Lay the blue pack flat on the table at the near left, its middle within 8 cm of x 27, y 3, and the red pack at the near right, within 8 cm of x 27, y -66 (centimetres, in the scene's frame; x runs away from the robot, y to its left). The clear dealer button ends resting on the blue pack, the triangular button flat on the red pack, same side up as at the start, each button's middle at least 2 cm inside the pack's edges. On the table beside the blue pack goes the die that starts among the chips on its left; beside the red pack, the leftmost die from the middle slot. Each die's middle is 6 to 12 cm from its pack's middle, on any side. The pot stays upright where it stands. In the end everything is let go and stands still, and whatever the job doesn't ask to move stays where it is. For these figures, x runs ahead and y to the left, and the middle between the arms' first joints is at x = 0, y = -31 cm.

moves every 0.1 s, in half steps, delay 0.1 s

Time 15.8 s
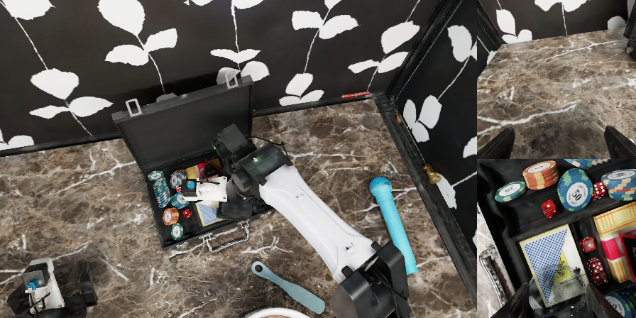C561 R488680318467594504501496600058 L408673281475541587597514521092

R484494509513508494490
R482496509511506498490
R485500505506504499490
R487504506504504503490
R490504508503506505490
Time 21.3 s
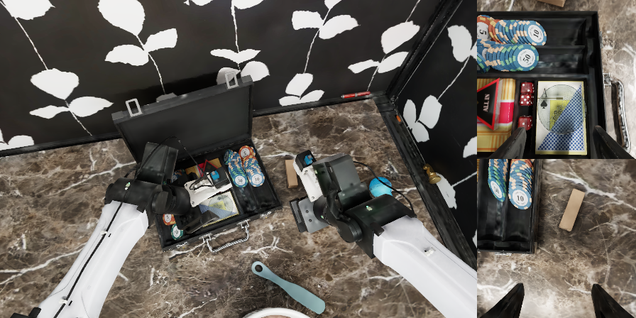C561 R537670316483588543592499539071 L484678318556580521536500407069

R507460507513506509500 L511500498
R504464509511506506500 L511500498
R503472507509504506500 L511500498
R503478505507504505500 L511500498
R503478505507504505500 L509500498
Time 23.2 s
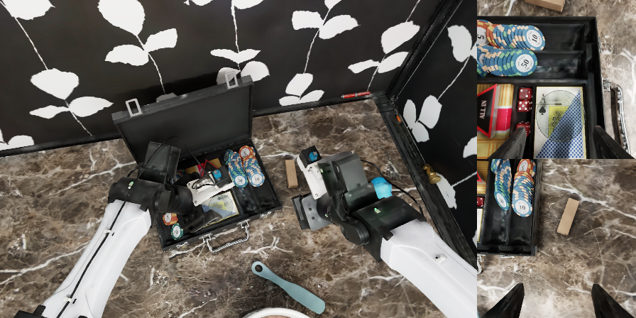C561 R537665317481586547593500537071 L485678318557579520536498407069

R502494502
R502494502
R502494502
R502494502
R502494502 L507506503
R502496502 L517512507500502500500
R502496500 L520520510
L520522510
L515514507
L508508510
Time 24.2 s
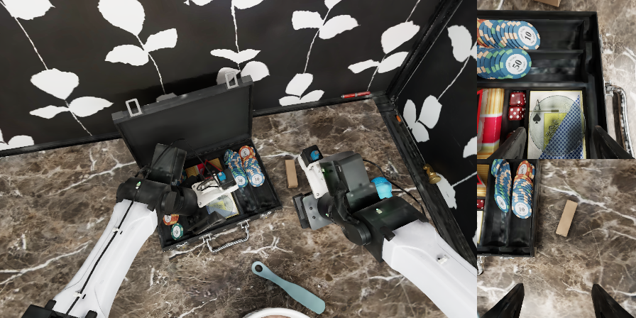C561 R538665317481586548593500537071 L487683317557580517535496406069

L506506513506500499500
L504508513506500499500
L504516511
L504522509
L503526507
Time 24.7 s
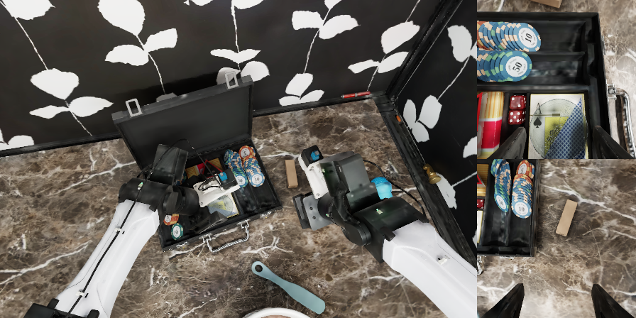C561 R538665317481586548593500537071 L488683318558579519535497406069

L503522505
L503516505
L503510505
L503508505
L501510504
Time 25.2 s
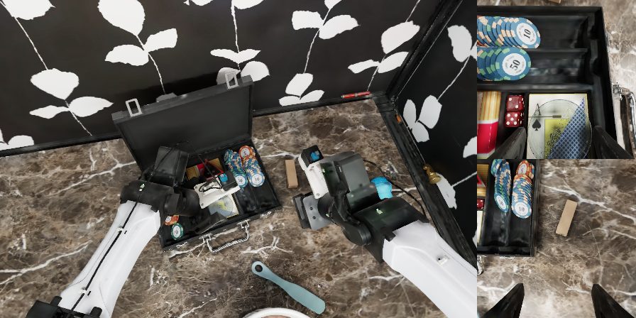C561 R538665317481586548593500537071 L488685318558580519535497406069

L501510504
L502510502
L502510502
L502510502
L503506505
L503506505
L501506504
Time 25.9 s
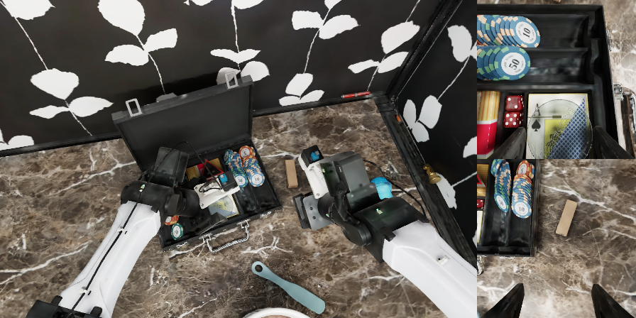C561 R538665317481586548593500537071 L488685318558579519535497406069

L502506502
L502506502
L502506502
L502506502
L502506502
L502506502
L502506502
L502506500
L502504500
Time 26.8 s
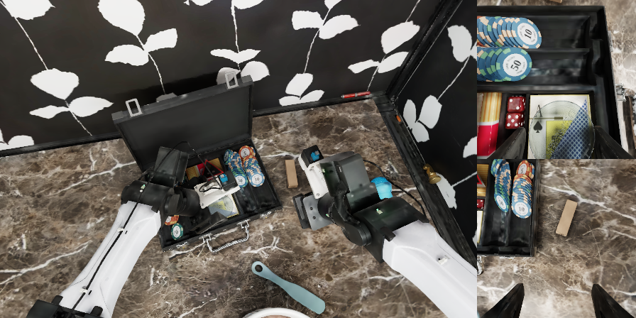C561 R538665317481586548593500537071 L488685319558579520535498406069

L500504500
L500504500
L500504498
L500504498
L500504500
L500504498
L500504498
L500504498
L500504498
L500504498
L500504498500500500484
L500504498500500500484
L498504498498498502490
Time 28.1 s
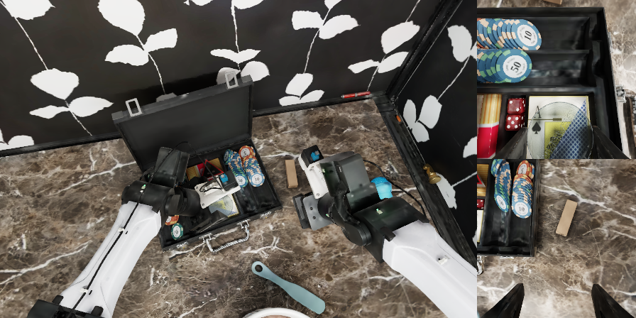C561 R538665317481586548593500537071 L488685319558579520534498406062

L498504500498498502491
L498504498498498502491
L498504498
L498504498
L498504500
L498504498
L498504498
L498504498
L498504498
L498504498
L498504498
L498504498
L498504498
L498504500
L498504500
L498504498
L498504498
L498488500
L498474500
L500458502
L499444504
L499424506
L499410506507502497490
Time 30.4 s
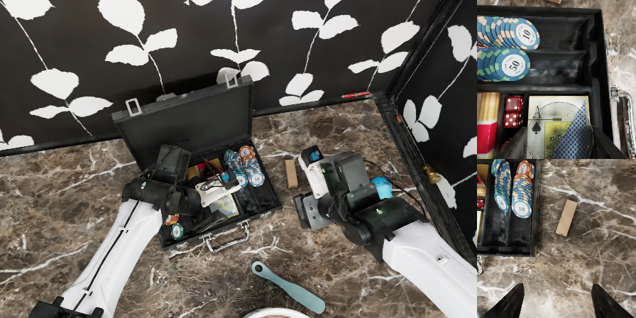C561 R538665317481586548593500537071 L488682318557581517536495407062

L493406493509502498490
L487404481509502498490
L477402459509502498490
L471384450513502496490
L461378439515500495490
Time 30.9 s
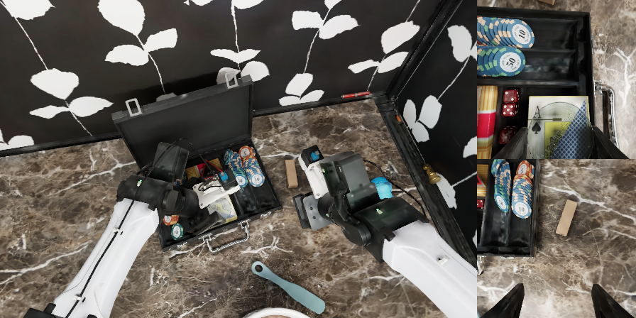C561 R538665317481586548593500537071 L486678313555582516536494407062

L457388430514498492490
L464408456518498491490
L452420474522494490490
L443428481524490490490
L434434471522488492490
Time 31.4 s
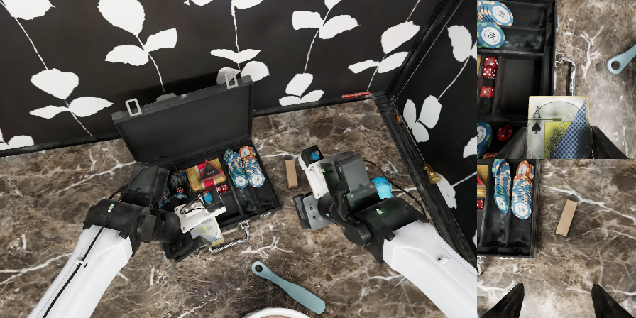C561 R538665317481586548593500537071 L479672298553583514539490408062

L430430472524486492490
L431428476528486491490
L432434474526486493490
L451438490526490493490
L453442491526490493490
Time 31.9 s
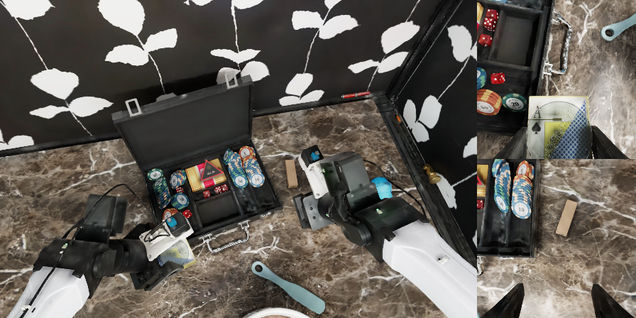C561 R538665317481586548593500537071 L463672286551583520550490414062

L448446484524490494490
L434450471522486494490
L450444486524490494490
L450446486524492494490
L449450482523492496490
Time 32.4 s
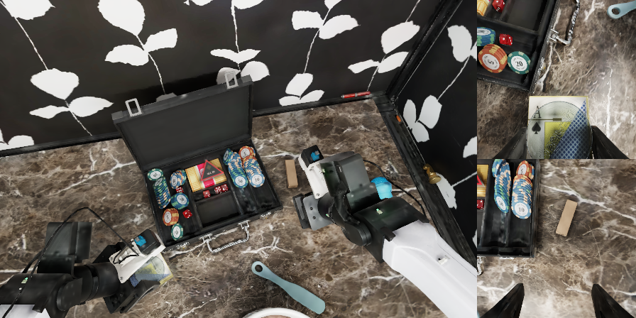C561 R538665317481586548593500537071 L453671279549583526558491419062

L435454467521490496490
L451452480523494498490
L453452481523494498490
L450458474523494498490
L436462461521492498490
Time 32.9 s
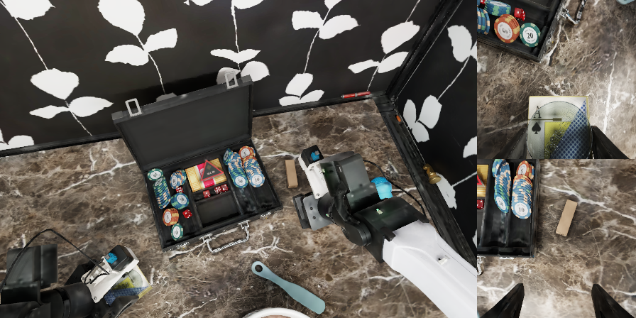C561 R538665317481586548593500537071 L442672270546583532566492425062

L450460476521494498490
L454460477521496498490
L451464468518496500490
L437468455516494499490
L453466468516498499490
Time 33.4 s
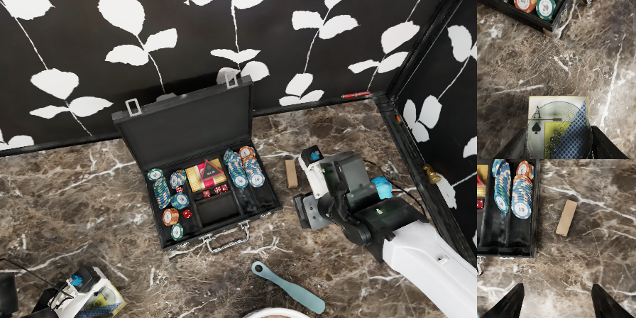C561 R538665317481586548593500537071 L429672262542582538574493434062

L461480470516500499490
L462496466516500499490
L451506458516498501490
L462494476518500503490
L475496491522506504490
